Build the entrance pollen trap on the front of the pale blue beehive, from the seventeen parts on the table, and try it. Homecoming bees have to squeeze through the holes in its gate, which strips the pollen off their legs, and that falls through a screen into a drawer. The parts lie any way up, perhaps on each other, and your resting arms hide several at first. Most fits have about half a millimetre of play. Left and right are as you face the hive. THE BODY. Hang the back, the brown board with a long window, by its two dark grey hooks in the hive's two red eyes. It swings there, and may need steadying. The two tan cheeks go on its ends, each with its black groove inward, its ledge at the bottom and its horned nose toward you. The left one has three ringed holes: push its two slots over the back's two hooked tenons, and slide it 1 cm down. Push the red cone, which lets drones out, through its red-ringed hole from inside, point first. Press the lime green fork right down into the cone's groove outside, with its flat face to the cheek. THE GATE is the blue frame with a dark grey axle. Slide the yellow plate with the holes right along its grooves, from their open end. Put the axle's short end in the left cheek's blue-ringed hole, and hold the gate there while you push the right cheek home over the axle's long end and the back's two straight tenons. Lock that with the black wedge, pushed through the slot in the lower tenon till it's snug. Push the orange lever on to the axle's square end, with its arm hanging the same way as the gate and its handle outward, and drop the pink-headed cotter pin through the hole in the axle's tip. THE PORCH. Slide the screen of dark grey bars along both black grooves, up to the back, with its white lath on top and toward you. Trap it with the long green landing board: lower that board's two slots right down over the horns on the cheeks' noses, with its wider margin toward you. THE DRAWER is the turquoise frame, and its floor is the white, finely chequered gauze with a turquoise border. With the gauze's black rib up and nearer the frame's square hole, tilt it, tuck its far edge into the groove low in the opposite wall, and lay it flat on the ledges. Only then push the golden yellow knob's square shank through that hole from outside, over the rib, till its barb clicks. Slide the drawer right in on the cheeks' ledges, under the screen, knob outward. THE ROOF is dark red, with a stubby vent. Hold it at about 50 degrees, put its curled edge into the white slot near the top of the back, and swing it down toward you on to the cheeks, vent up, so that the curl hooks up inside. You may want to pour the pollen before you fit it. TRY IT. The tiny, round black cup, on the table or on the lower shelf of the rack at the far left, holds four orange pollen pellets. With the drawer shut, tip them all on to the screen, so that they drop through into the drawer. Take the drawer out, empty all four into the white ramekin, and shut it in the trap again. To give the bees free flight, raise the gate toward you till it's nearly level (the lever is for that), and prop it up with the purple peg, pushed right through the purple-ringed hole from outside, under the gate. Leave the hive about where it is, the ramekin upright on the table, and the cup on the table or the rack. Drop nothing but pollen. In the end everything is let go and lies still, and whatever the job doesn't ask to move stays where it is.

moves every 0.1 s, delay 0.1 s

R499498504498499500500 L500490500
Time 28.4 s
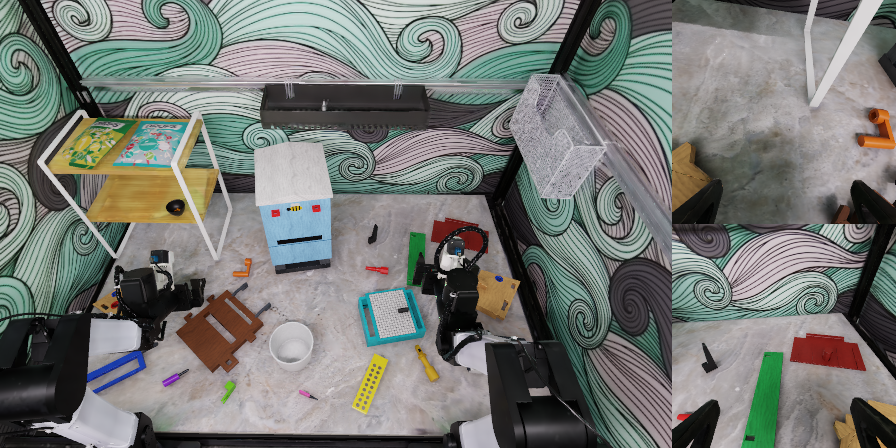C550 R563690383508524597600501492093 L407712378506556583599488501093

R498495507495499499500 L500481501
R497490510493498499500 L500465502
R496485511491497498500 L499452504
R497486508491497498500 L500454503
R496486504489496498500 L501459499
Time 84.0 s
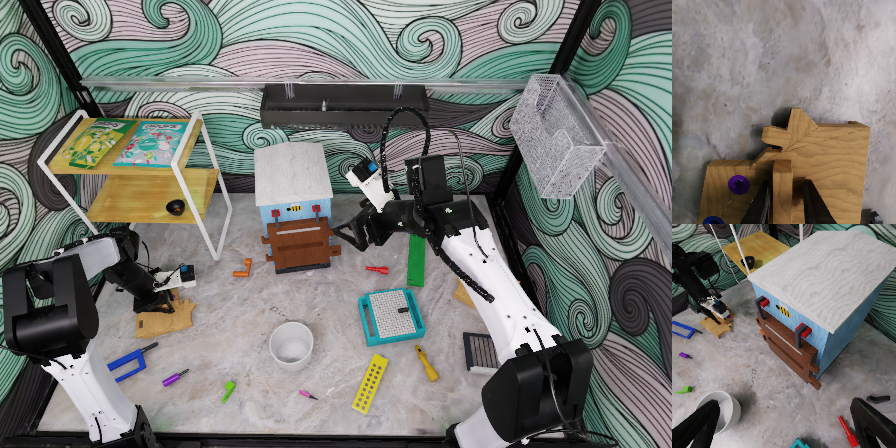C550 R507649376426552542556513582093 L399721364530596502531492405024

L498499501
L498499501
L498499501
L498499501
L498499501
L498499501
L498499502
L498499502
L497499503
L498499503
L498499502
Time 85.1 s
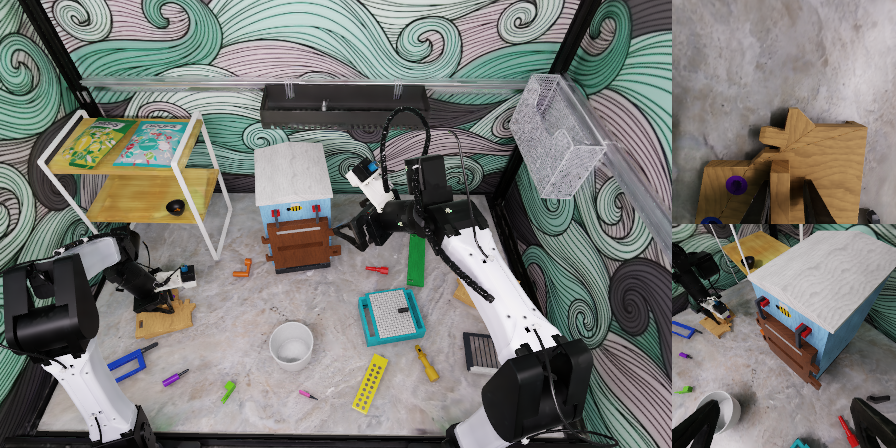C550 R507649376426552542556513582093 L399721364529596501531492405024

L499500502
L499500502
hold
L498496502
L497492502
L494482501
L493473499
L492470497
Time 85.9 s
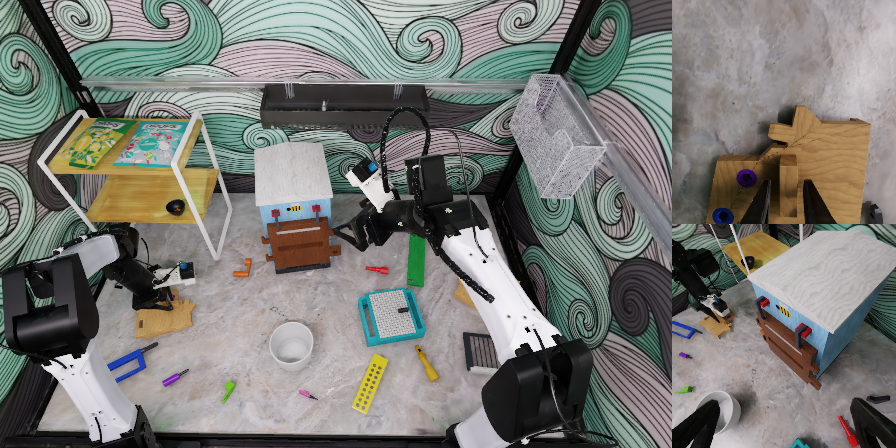C550 R507649376426552542556513582093 L398718365528596502531493405024

L491469494
L494476493
L497483493
L499488494
L498491495
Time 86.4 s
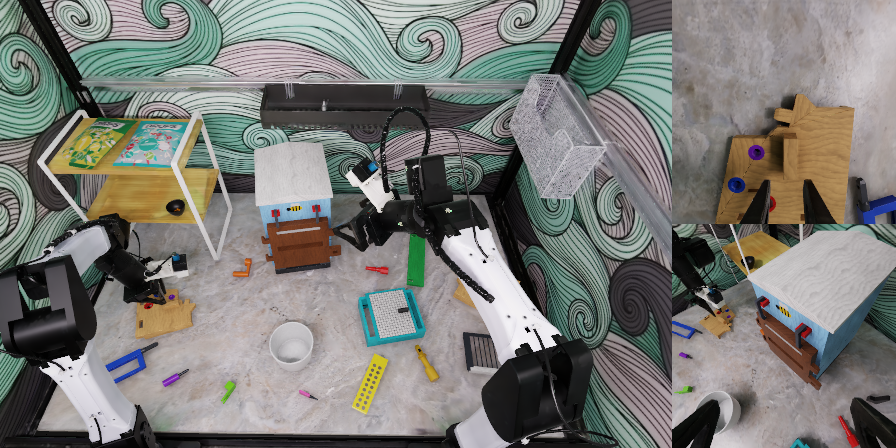C550 R507649376426552542556513582093 L396713365529596500531491405024

L498491497
L498491497
L498492498
L498495498
L499499499
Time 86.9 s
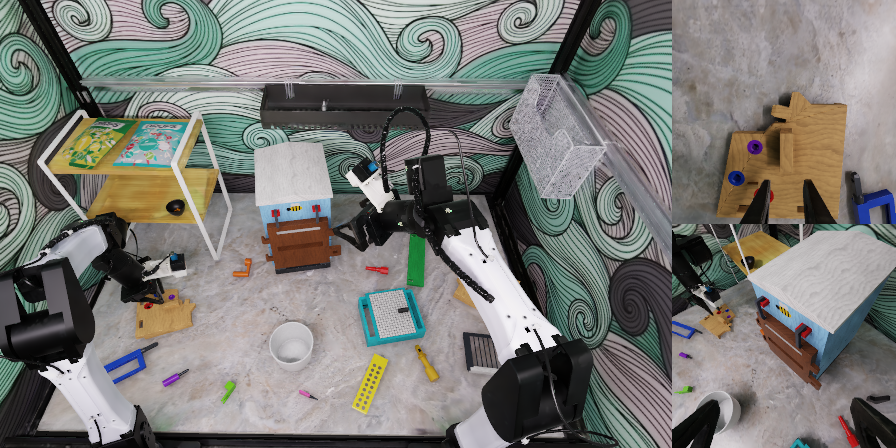C550 R507649376426552542556513582093 L396710364528596502531493405024

hold
hold
hold
L501501500498496500512
L501501500497492500512
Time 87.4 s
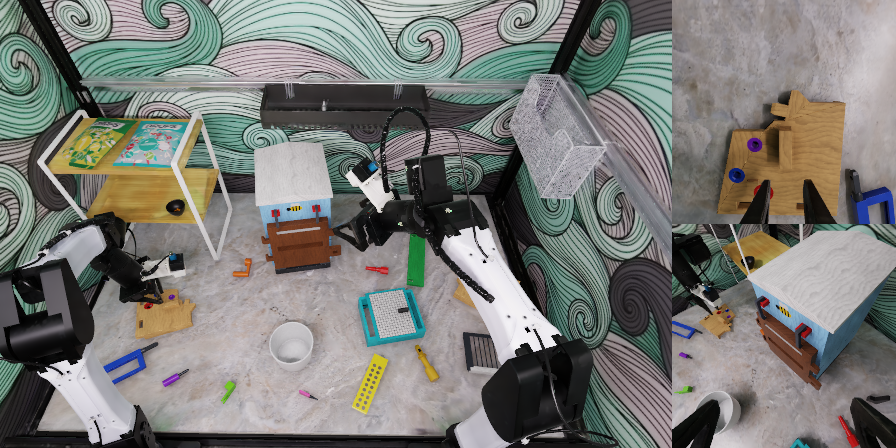C550 R507649376426552542556513582093 L396710364528596502531493405032

L501501500495485501507
L501501500493479502500
L501501500491475502500
L502500501491472503500
L502500501491471503500
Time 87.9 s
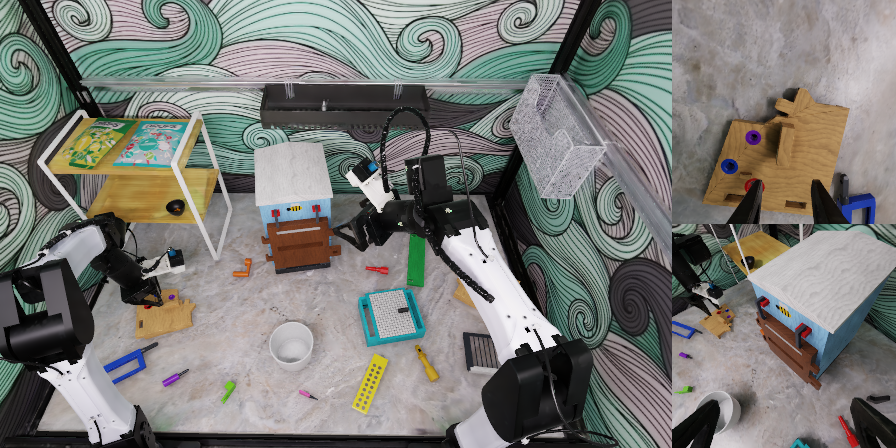C550 R507649376426552542556513582093 L395710364527596501550487415035

L503500503491471503500
L503499503491471504500
L502499503492471504500
L502500503492470504500
L502501502492470504500
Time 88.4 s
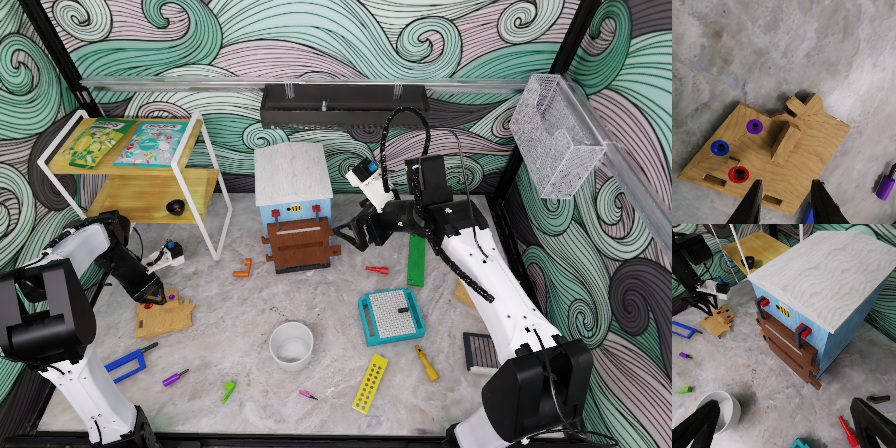C550 R507649376426552542556513582093 L396710364523597499576482437035

L502500503492470505500
L502500503492470505500
L501499504493470505500
L501500503493470505500
L501501503493470505500
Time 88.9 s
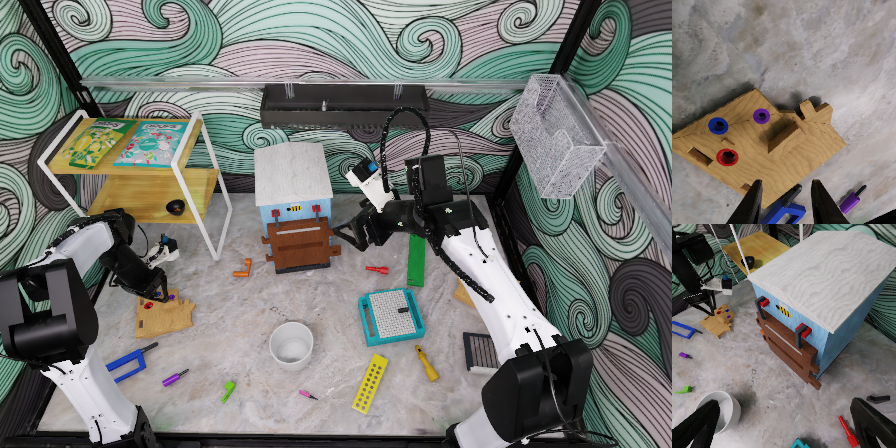C550 R507649376426552542556513582093 L396709364518598497593482468035

L501501503493470505500
L501501504493470506500
L501501503494469506500
L501502503494469506500
L501503502494469506500
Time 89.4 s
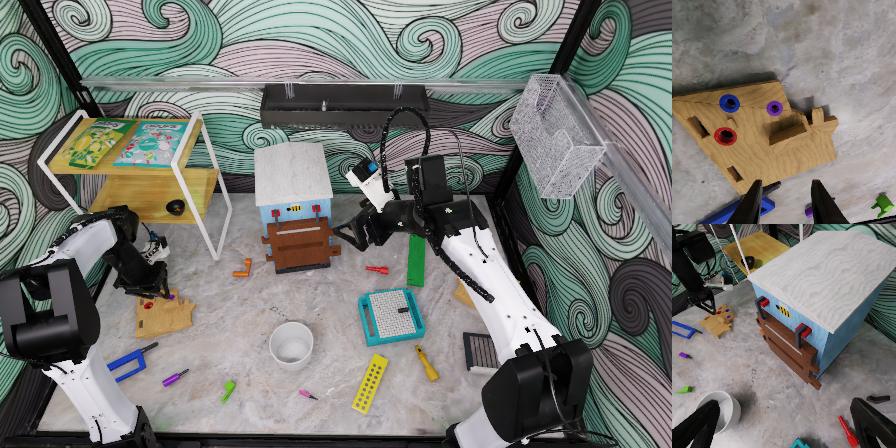C550 R507649376426552542556513582093 L396709365514599496599486502035

L501503503494470506500
L501502503494470506500
L501502504495470507500
L500503503495469507500
L500504502495469507500
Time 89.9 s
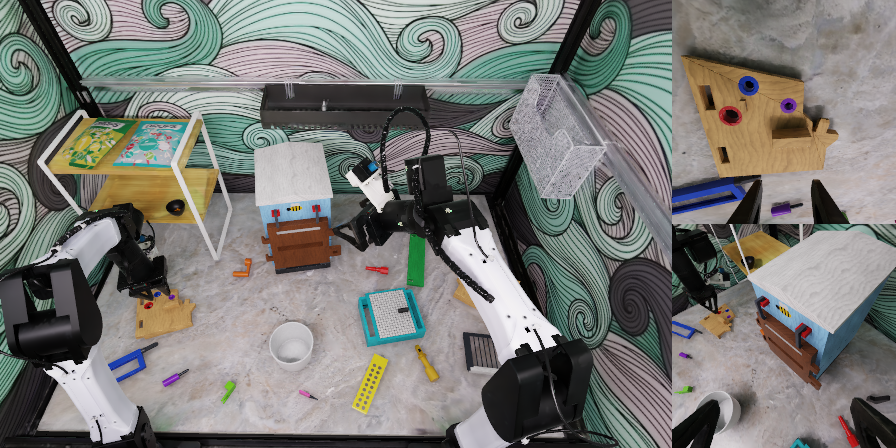C550 R507649376426552542556513582093 L396708365509599495593493536035

L500503503495469507500
L500503503496469507500
L501503503496469507500
L501504502496469507500
L500504502496469507500
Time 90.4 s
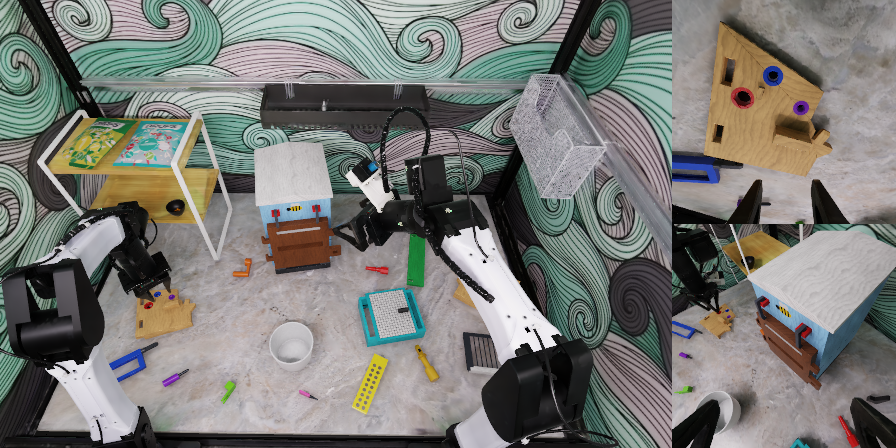C550 R507649376426552542556513582093 L397707365506600494575500566035

L500503503496469508500
L500503502496469508500
L500504502496470508500
L500505501496470508500
L499505501497469508500
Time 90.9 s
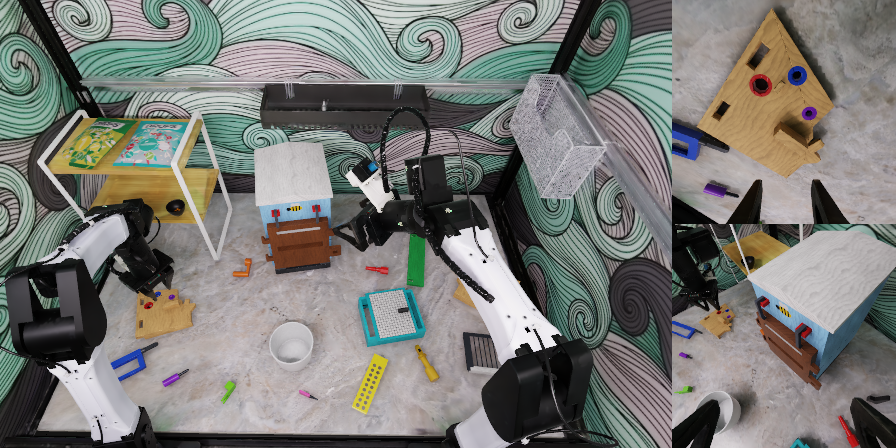C550 R507649376426552542556513582093 L397706366501600493549506587035

L499505501497469508500
L499504501497469508500
L500504501497469508500
L500504501498469508500
L500505500498469509500
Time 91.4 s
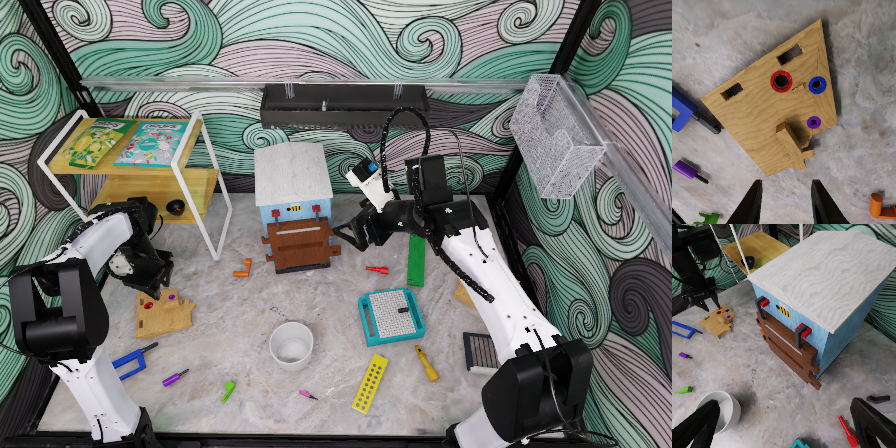C550 R507649376426552542556513582093 L397705366497600492512508599035

L499505499498469509500
L499504500498470509500
L499505500498471508500
L499506500499473508500
L499510498498480507500
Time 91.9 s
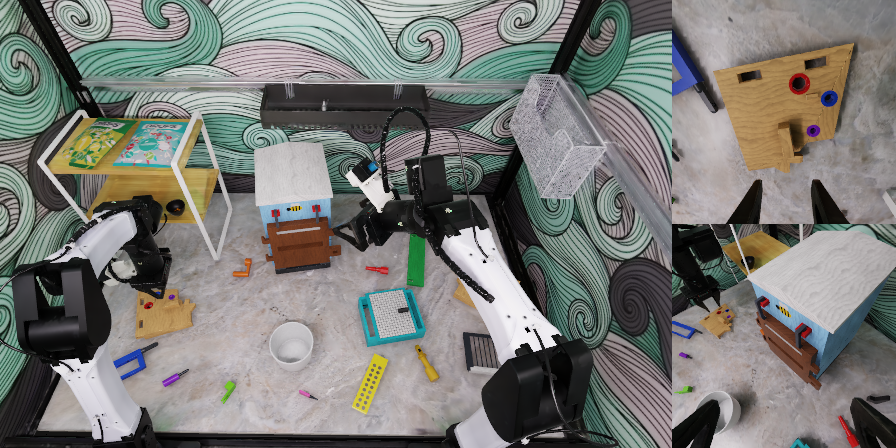C550 R507649376426552542556513582093 L397705367493599491481507598035

L499514497497486505500
L498516497497491504500
L498518497497495503500
L498519496497497503500
L499517497497498503500
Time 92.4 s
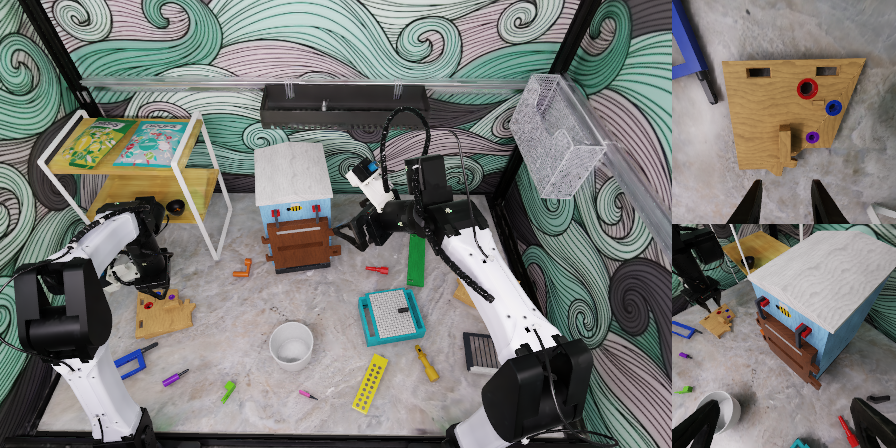C550 R507649376426552542556513582093 L396706366491599491471506596035

L499515498497498503500
L499512499497498503500
L499511498497498502500
L499511497496498502500
L499511497496498502500
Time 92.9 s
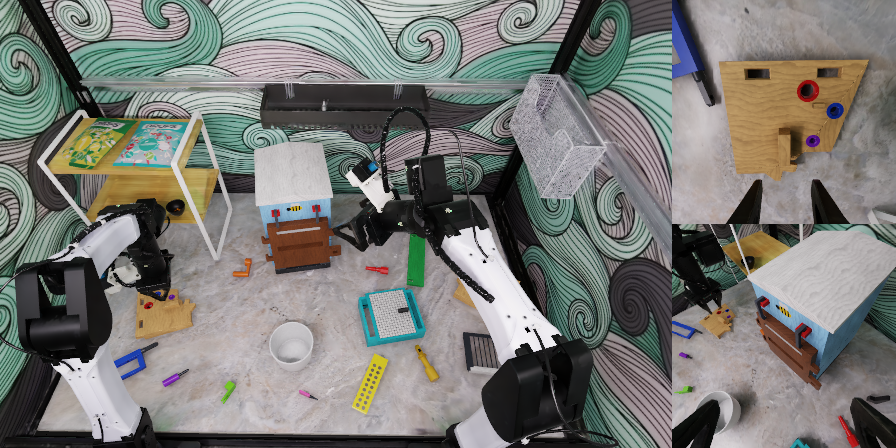C550 R507649376426552542556513582093 L396708366491599491470506595035

L499509497497499502500
L500505498
L500502499
hold
hold
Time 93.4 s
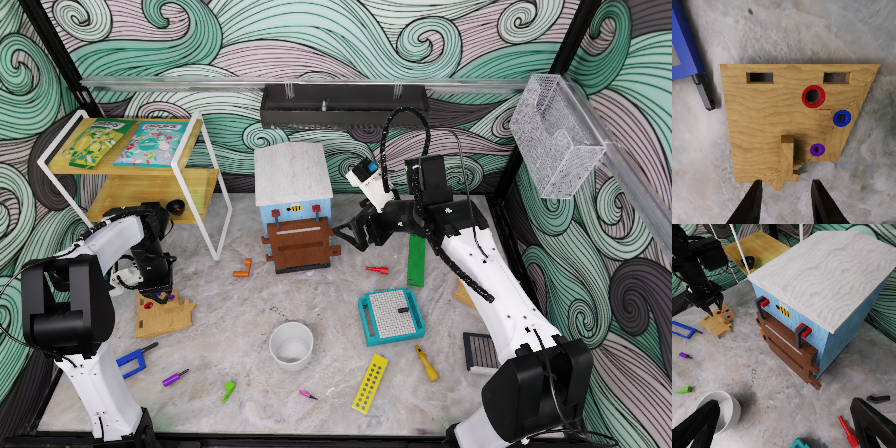C550 R507649376426552542556513582093 L396710366489599488469508595035

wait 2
L500506499
L500512498
L499518498
L499519500
L498515502
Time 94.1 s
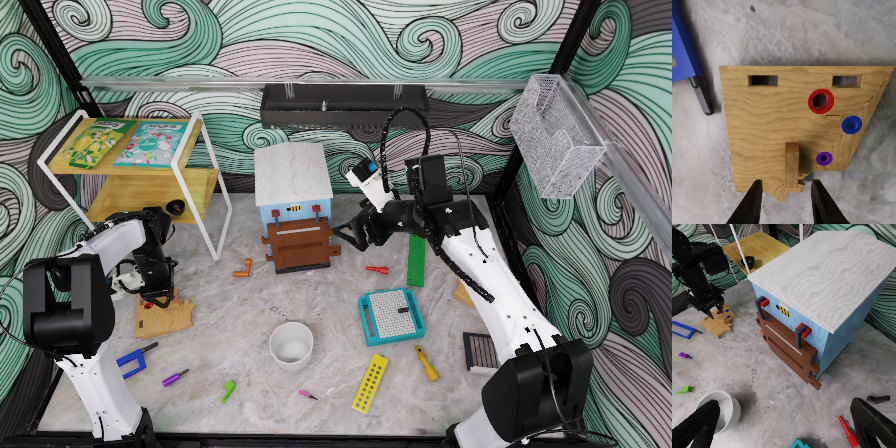C550 R507649376426552542556513582093 L396715364489599487469509595035

L498509503
L498504504
L498504503
L498507501
L498509500
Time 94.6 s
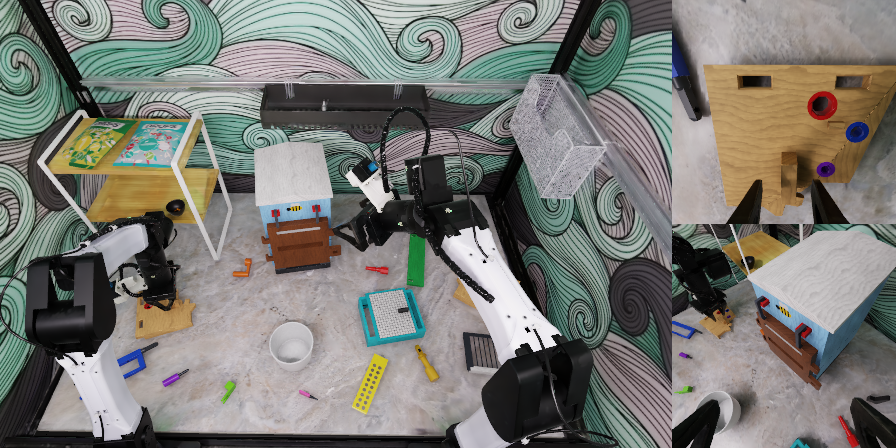C550 R507649376426552542556513582093 L396717365489599488469508595035

L498510499
L498508500
L498507501
L498506501
L498505501
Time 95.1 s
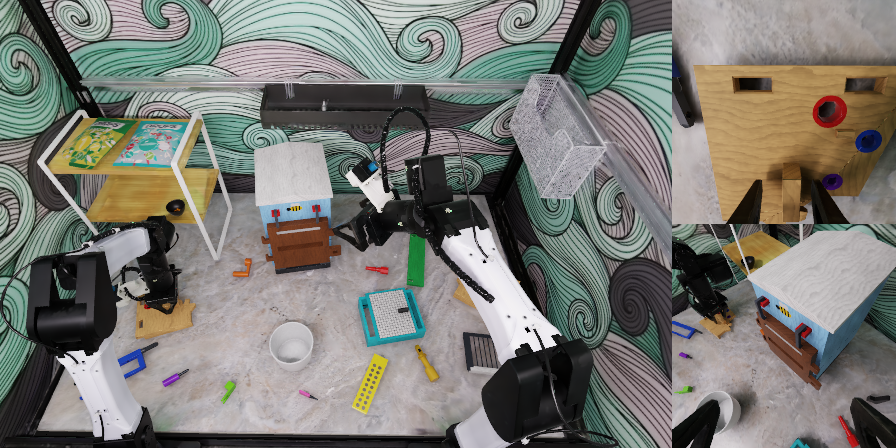C550 R507649376426552542556513582093 L396720364489599488469508595035

L498503500
L498502501
L498501500
L498501500
L498501500
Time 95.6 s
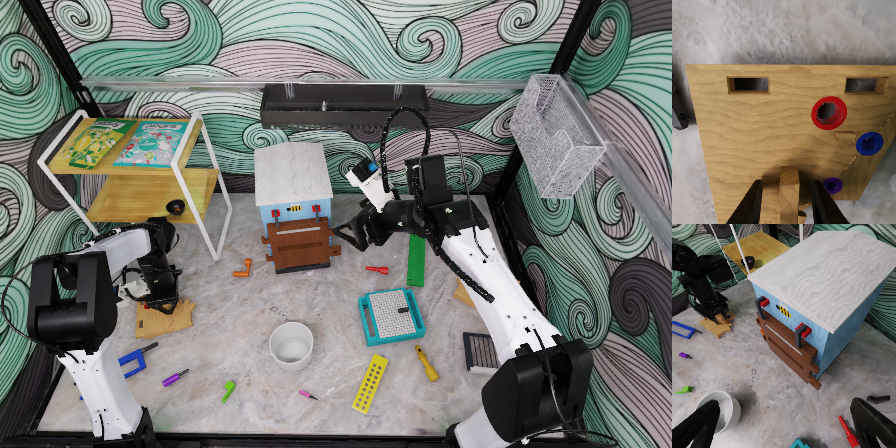C550 R507649376426552542556513582093 L396721365489599488469508595035

L498501500
hold
hold
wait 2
L500499500500500500465
L500499500500500500465
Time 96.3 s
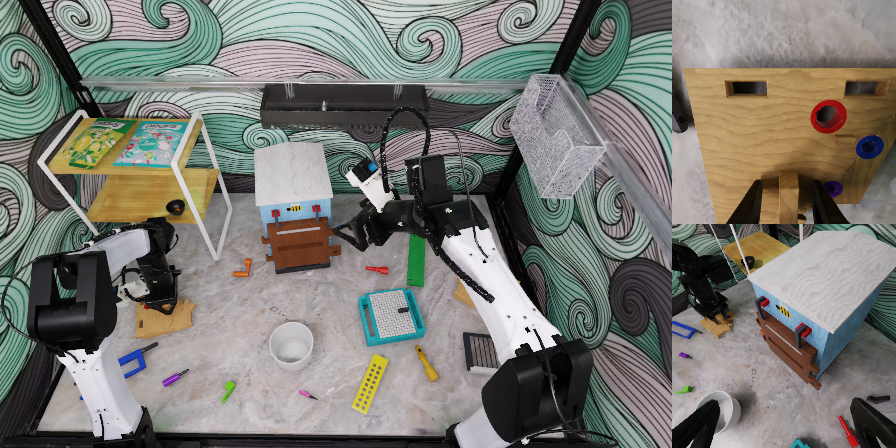C550 R507649376426552542556513582093 L396721365489599488470508595016

L500499500500500500484
L500499500500500500489
L500499500500500500489
L500499500500500500489
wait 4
L500495500
L500490500
L500480500
L500469500
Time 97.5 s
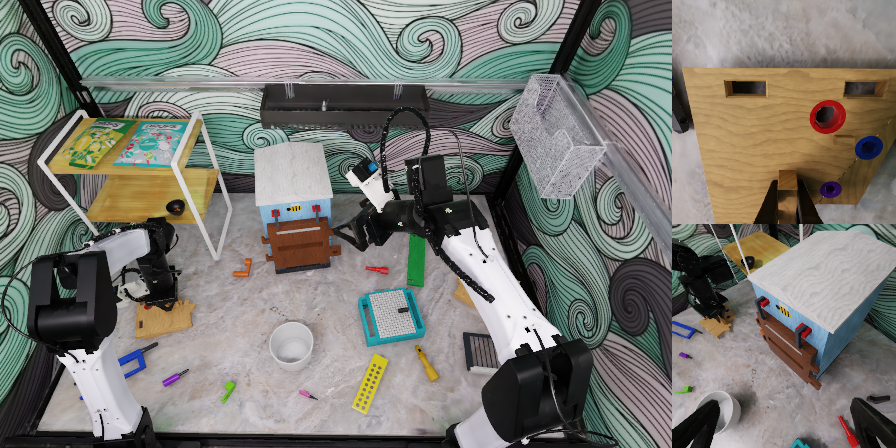C550 R507649376426552542556513582093 L396721364489599487470509595012

L500467501
L500469500
L500476498
L500482498
L500486499
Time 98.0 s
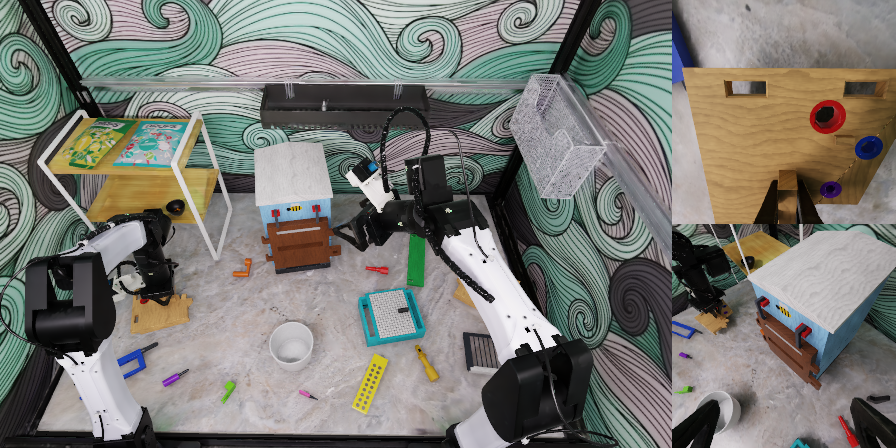C550 R507649376426552542556513582093 L396715364489598486470511595012

L500487501
L500487503503500500490
L500487503503500500490
L500489503503500500490
L500493502
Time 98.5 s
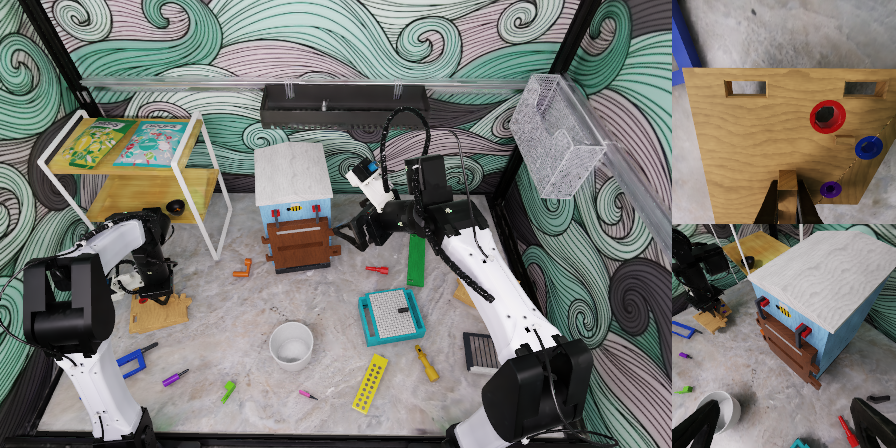C550 R507649376426552542556513582093 L396712365489599487470509595012

L500498500
hold
hold
hold
R497507504499504500460 L503498500503498497490
R494514507498508500460 L505495500506496495490
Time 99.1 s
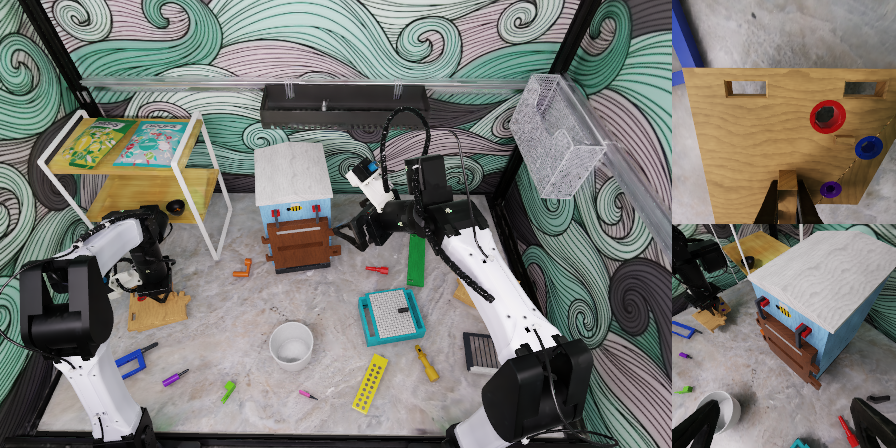C550 R506650376426552543556513581065 L395711365490599489470508595012

R490526512497515500460 L509488499511494490490
R488532516498521501460 L513484498515492486490
R489530518500526503460 L517482499517490483490
R491523520502529506474 L519482502519490482490
R494513520505530509491 L521481504519490481490
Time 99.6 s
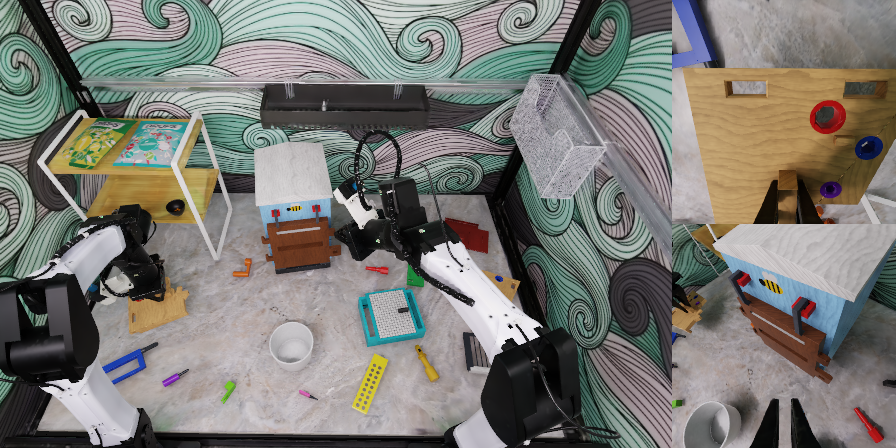C550 R500666377436558550570518569000 L398703362503600504462497593012

R496508519507531512500 L522481505520491480490
R498504516508531514500 L522479506521492479490
R500501513509531516500 L522478507522493479490
R502497510510530517500 L524484516523498480490
R505494507510529519500 L526490525524501481490
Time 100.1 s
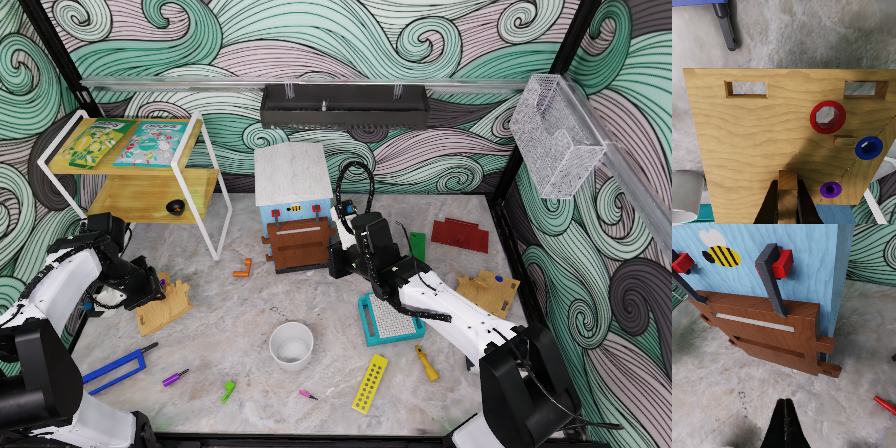C550 R497678377449553568586525545000 L403695359521594527452486587012

R501495509511527521500 L528498534526506483490
R497497511511526522500 L528500539527508484490
R488503516511522523500 L527497539528510486490
R481513519509518522500 L526492538529511487490
R484515518507515519500 L523490533526511489490
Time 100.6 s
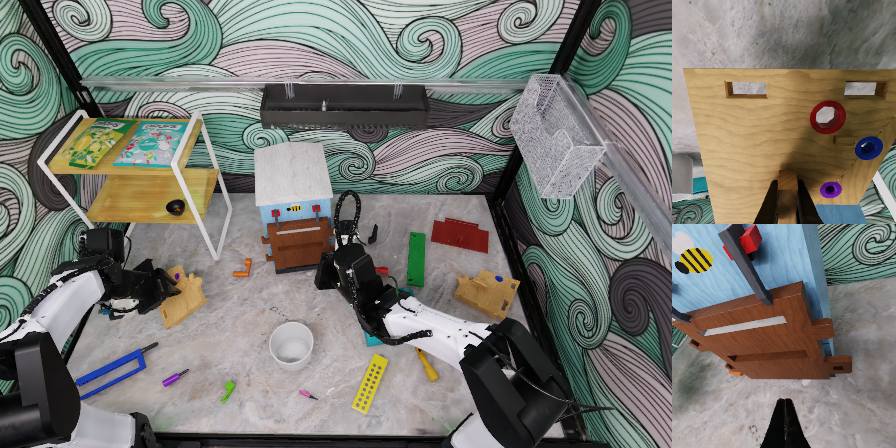C550 R491687378458539582587542525000 L411699366538580545454474585012

R484516514507513519500 L524488529526512490490
R483514510509512521500 L526486527527513491490
R486512508508511519500 L525487523525513492490
R488516505507510518500 L527485520527515492490
R490513505507511519500 L529482518529516491490
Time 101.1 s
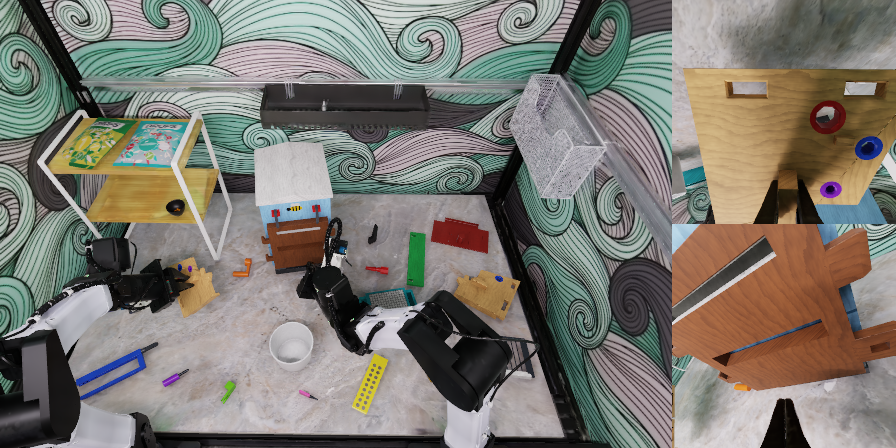C550 R483697380460530586582554519000 L416699370548569555459462583012

R494506509507509516500 L532481513532518491490
R498503511505508512500 L534478509533520491490
R502492514505506509500 L534474505534521491490
R502487515505505507500 L534470502536522492490
R501489512505505505500 L534469496536523493490
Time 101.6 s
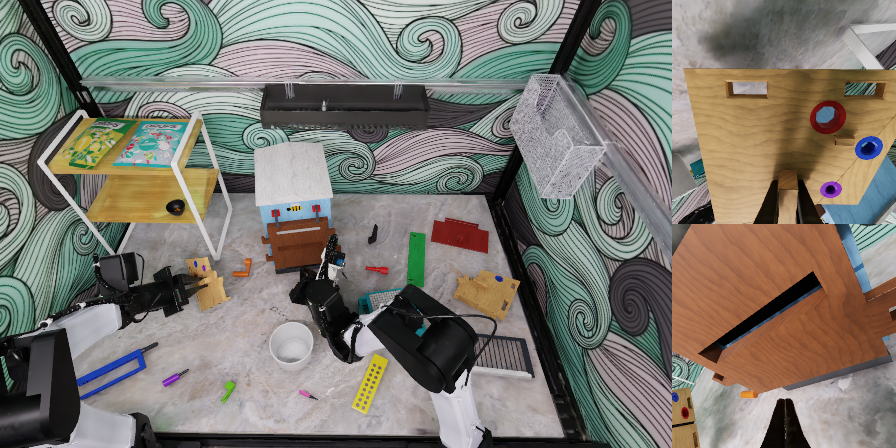C550 R480700381460523589576563518000 L425699370563550560468446578012

R503495510504504503500 L534469490536523494490
R505499508503504502500 L532469490536524495490
R505499507502504502500 L531470491536524497490
R505498507502504502500 L529471499537523499490
R505498507502504501500 L528475503536522501490
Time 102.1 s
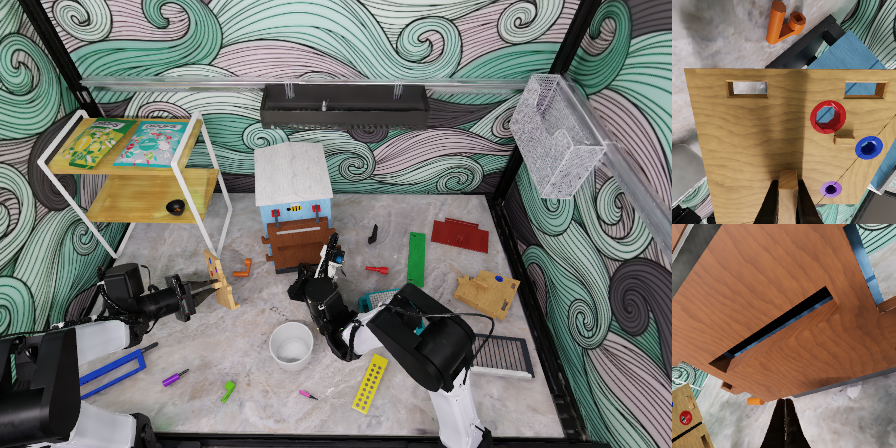C550 R479699382460521589574564518000 L434695367577529557479427565012

R505498506502504501500 L527479505536522502490
R504498504502503501500 L525480505537521503490
R502498502 L525479504538521503490
L525478504540520503490
L525479501541520503490
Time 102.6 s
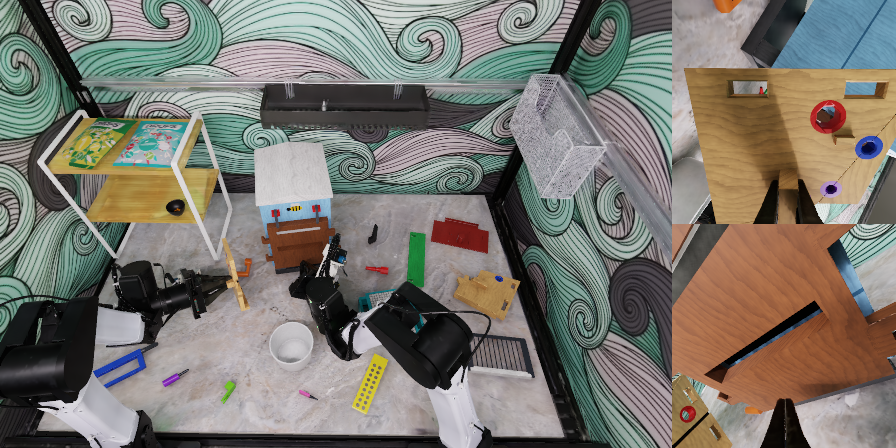C550 R480699384463519591574565517000 L441695370586517548491412547012

L525482498541520503490
L523484495538519503490
L521485493536517503490
L518485492531514503490
L516487492525511502490
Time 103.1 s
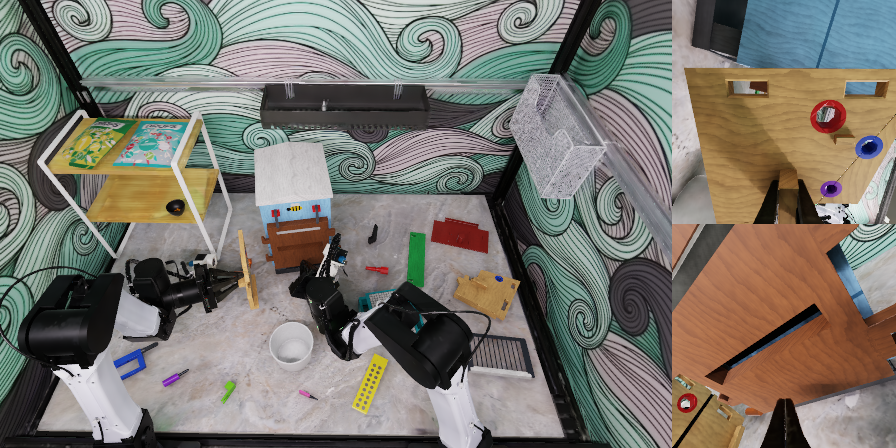C550 R480699384463518591574565517000 L448694371593507537499402521012

L515488493520508501490
L515490495516507501490
L513492496514506500490
L512492497513505500490
L511493498512504500490
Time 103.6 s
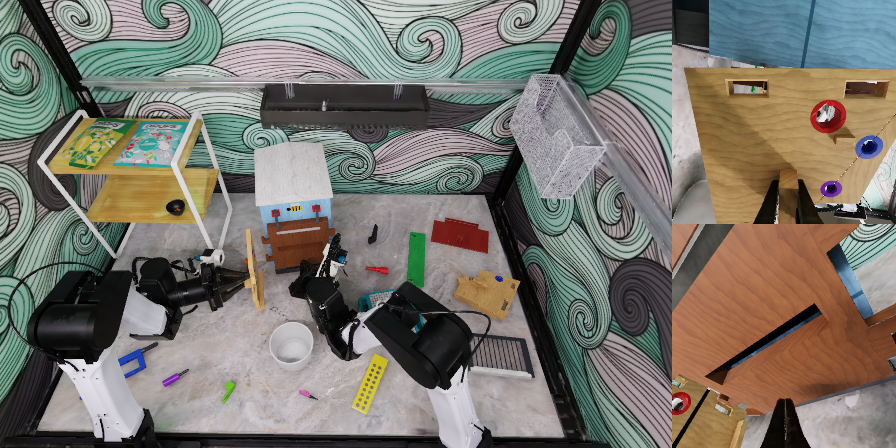C550 R480699384463518591574565517000 L452693370594505533500401513012

L509492497511503500490
L507492498511502500490
L505492499510502500490
L505492499510502500490
L505492498510502500490
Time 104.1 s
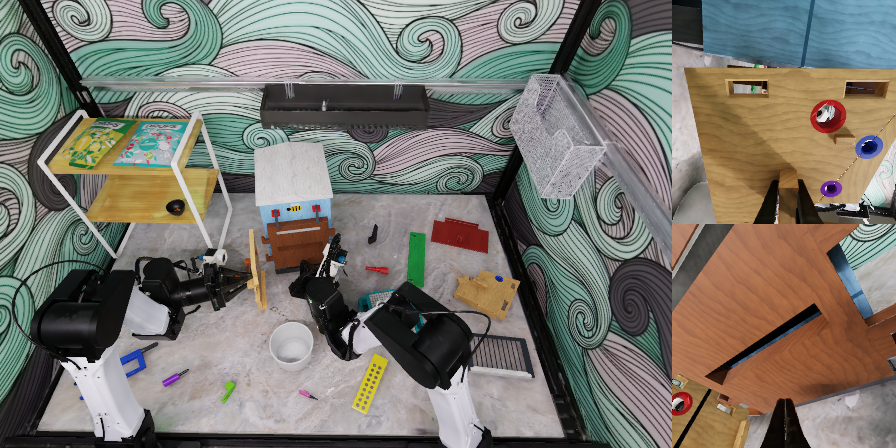C550 R480699384463518591574565517000 L453693370595504532501401512012

L505493498510502500490
L504493498510502500490
L502493499509502500490
L501493500508501500490
L500494500506501500490
L500496499504501500490
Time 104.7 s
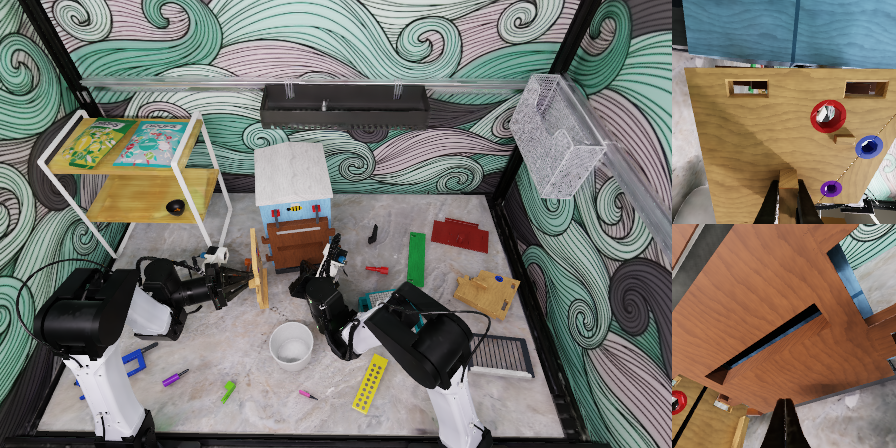C550 R480699384463518591574565517000 L454692370595502531501400505012

L500499499
L500500499
hold
hold
R499501503
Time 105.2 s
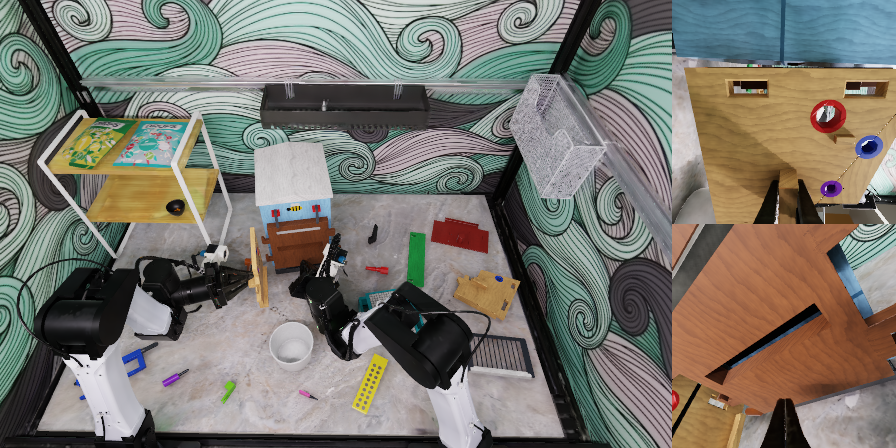C550 R480699384463518591574565517000 L454691369595501530501400503012

R499501506
R498500510
R499501511
R499501510
R499501508
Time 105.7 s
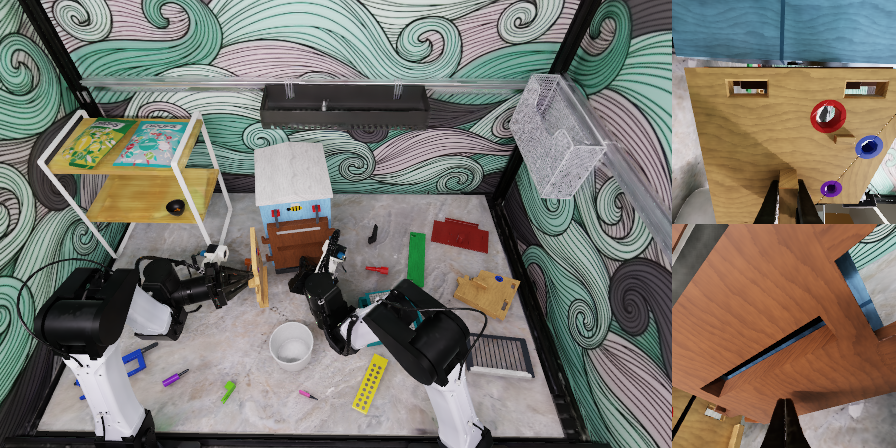C550 R480698387464518591574565517000 L454691369595501530501400503012

R499502507
R498501507
R499501507
R499501505
R499501504
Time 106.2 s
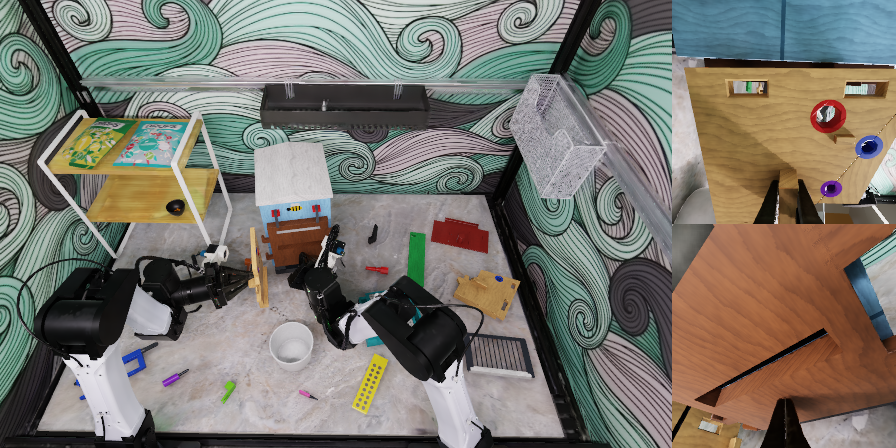C550 R479698389463518591574565517000 L454691369595502530501400503012

R499501504
R499501504
R499501504
R499501504
R499501504
R500501504
R499501504
R499501504
R499501504
R499501504
R500501504
R500501504
R499501504
R500501504 L501500500
R500501504 L501500501
R499501504 L502501503502500500490
R499501504 L504502504503500500490
R500501504 L504502504504500500490
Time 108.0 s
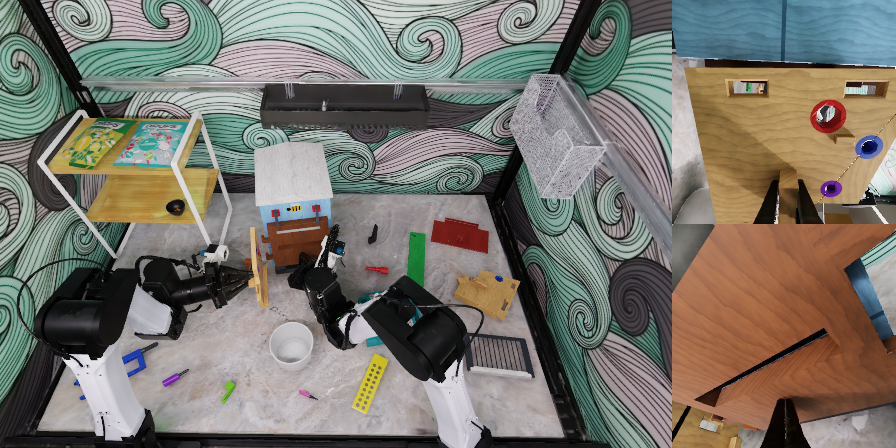C550 R479698389463518591574565517000 L454691370595502530501400503012

R499501504 L504502503504500500490
R499501504 L502500502504499500490
R500501504 L501499502503499500490
R499501504 L501499501503499500490
R499501504
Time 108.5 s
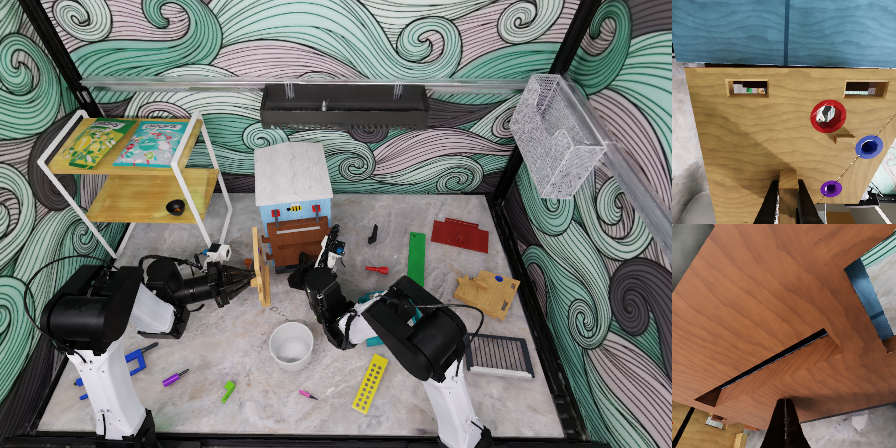C550 R479698389463518591574565517000 L455692370596501530501400502012

R500501504
R499501504
R499501504
R500501504
R499501504
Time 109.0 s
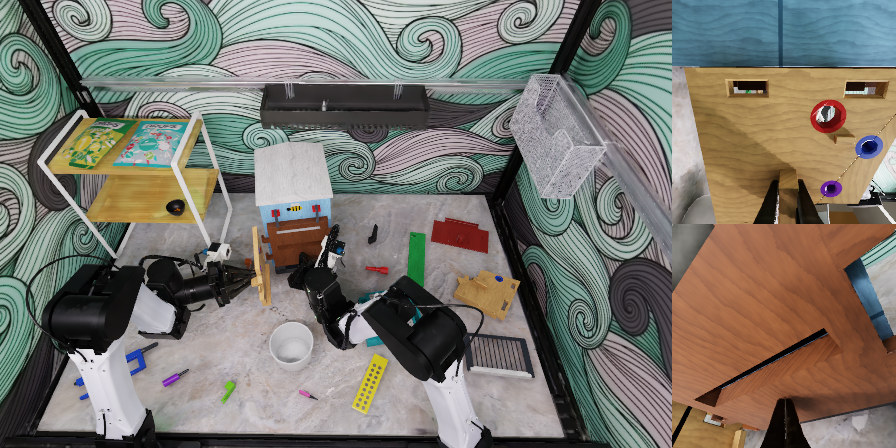C550 R479698389463518591574565517000 L455692371595500530501400499012

R499501504
R500501504
R500501504
R500501504
R499501504 L501501500
R499501504 L502501500
R500501504 L503501501
R500501504 L504501501
R500501504 L503501502
R500501504 L503500502
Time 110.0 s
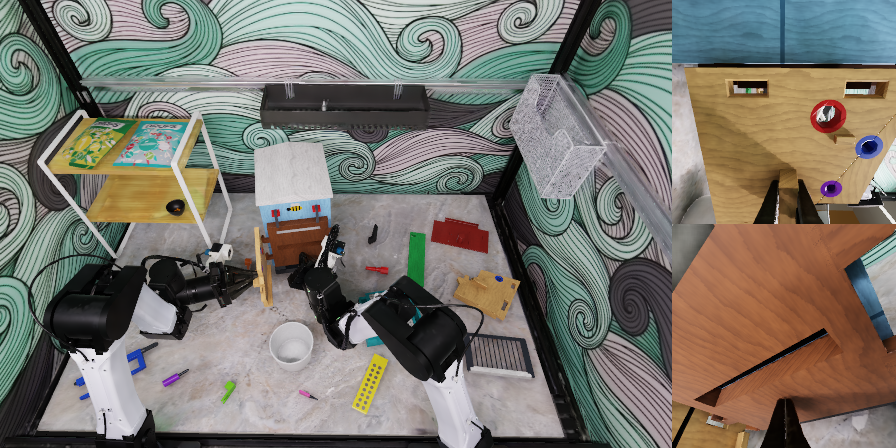C550 R479698389463518591574565517000 L457692370596501529501400500012

R500501504 L502499503
R499501504 L502499502
R500501504 L502499502
R500501504 L501499502
R500501504 L501499501
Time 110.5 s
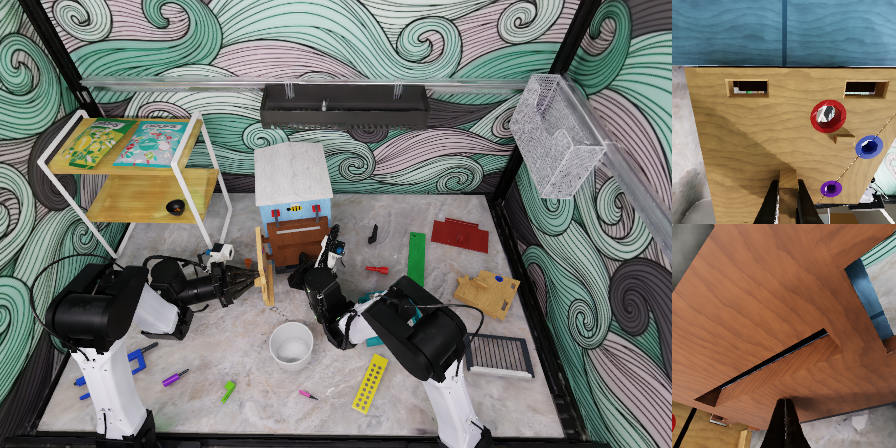C550 R479698389463518591574565517000 L457692371595501531501400500012

R499501504
R500501504
R500501504
R499501504
R499501504
R500501504
R500501504
R499501504
R500501504
R499501504
R499501504 L501500500
R499501504
R500501504 L502500500
R499501504 L503500501
